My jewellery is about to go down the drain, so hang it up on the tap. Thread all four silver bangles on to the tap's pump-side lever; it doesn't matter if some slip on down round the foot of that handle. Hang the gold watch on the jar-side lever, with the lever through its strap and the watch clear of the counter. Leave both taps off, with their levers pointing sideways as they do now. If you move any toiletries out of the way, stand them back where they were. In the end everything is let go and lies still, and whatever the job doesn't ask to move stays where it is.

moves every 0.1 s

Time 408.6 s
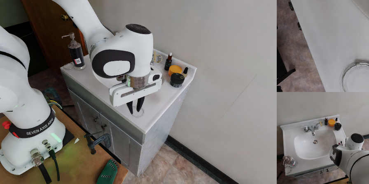C546 R500622339501600496587501550024e422476320

R492519508503498501500
R494516506503498500500
R494514505
R496512503
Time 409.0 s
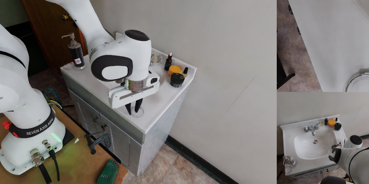C546 R498627342500600498586501550024e426477322

R496510502
R498508501
R498507501
R498506501
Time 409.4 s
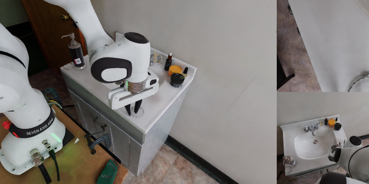C546 R498628342500600499586501551024e428477323

R498506501
R498506501
R498505501
R498505501
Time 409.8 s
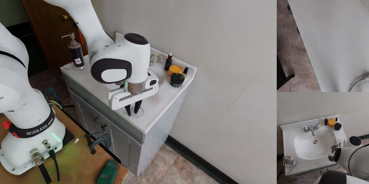C546 R498629342500600499586501551024e429477323

R499505501
R499505501
R498505501
R498504501
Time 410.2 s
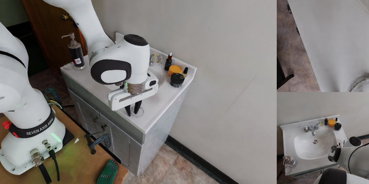C546 R498630342500600499586500551024e430477324

R499503501
R499502501
R499502500
R499502500
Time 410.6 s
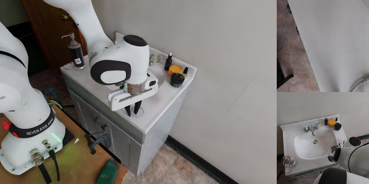C546 R498630342501600499586500551024e430477324

hold
hold
hold
hold
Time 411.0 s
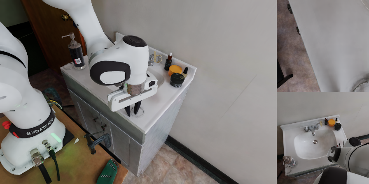C546 R497630342501600499586500552024e430477324

R500499500500500501476
R500499501500500501476
R500499500500500501489
hold
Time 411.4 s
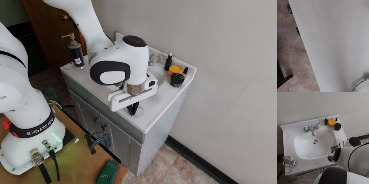C546 R497630342501600500586499552003e430477324

R500485500
R500472500
R501458500
R501447500
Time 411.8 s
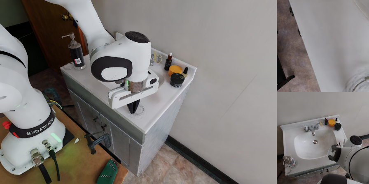C546 R498628342499600500585501552003e427477322

R500456498
R498468496
R497482494
R496491493
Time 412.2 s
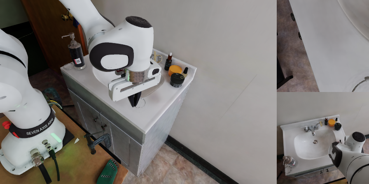C546 R498618344500600502585499553003e417476317

R496495492498502500498
R496496492498502500498
R497496493
R498496496
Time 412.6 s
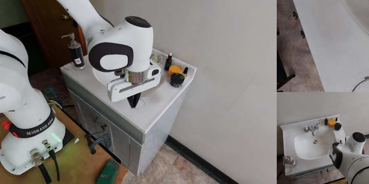C546 R498617342499600500585500552003e416476317

R499496499
R499498501
hold
hold
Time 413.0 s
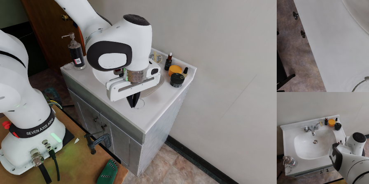C546 R497616342500600500586500551003e414476316

hold
hold
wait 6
R501488507497493498498
R500475514495485495498
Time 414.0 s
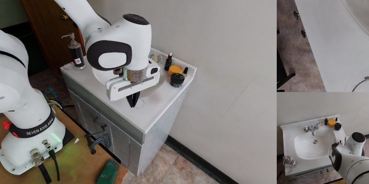C546 R497616343501600499584500554003e413476316

R499466527493479493498
R498461536493476492498
R496464543493477493498
R494469546493478494498
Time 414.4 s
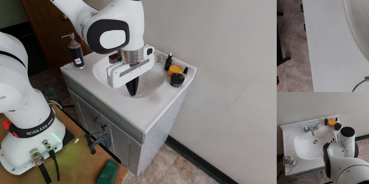C546 R497607352509599492569500572003e406476315

R495477540494482495498
R496481541494483496498
R496484542494483497498
R497485542494484497498
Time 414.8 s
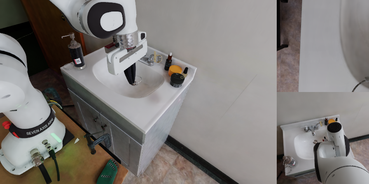C546 R495602364515598488555502583003e404476316

R497486546493484497498
R497488549492483498498
R497491549492484498498
R498493552492484499498
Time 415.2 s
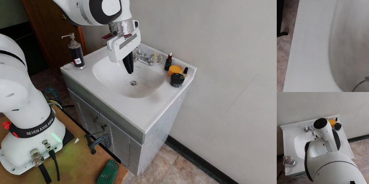C546 R494598376522596484540506591003e405476318

R498494553491484499498
R498495553491484499498
R498495554491484500498
R498496555491484500498
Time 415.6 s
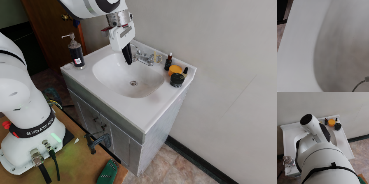C546 R492595390527594480525513596003e410476323

R498496555490485500498
R498496556490485500498
R498497557490484500498
R498497556490485500498
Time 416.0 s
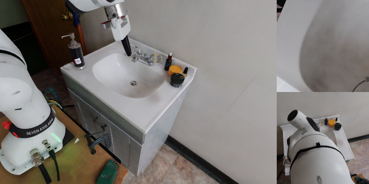C546 R491593404532591476511522597003e417476331

R498498556489484501498
R498498557488484501498
R498499556488484502498
R499500557488483502498
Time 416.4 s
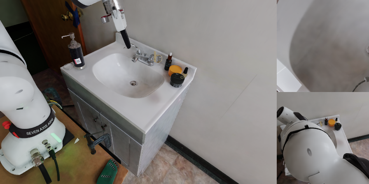C546 R490591418538588472497532595003e424479339

R499501558487483503498
R499501555487484503498
R499502556486484503498
R499503557486483503498
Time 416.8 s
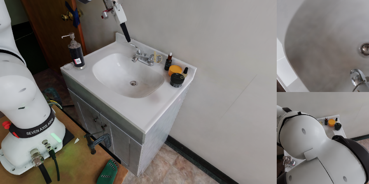C546 R490590431542585468484542589003e431483349

R499505553486484503498
R499507554485484504498
R500509555484483504498
R500509549486485504498
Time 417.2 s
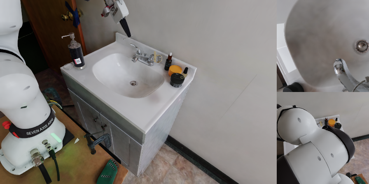C546 R490589444547581464470553579003e437490360

R501513551484484504498
R503517551482483504498
R502515541485486503498
R505523537485486504498
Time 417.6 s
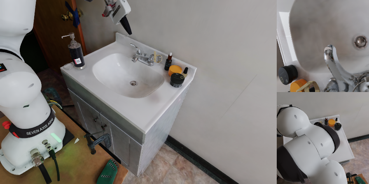C546 R491592456551576460459562567003e440499371

R507527531485487504498
R508525526486488503498
R508525518490492503498
R506524511493494502498
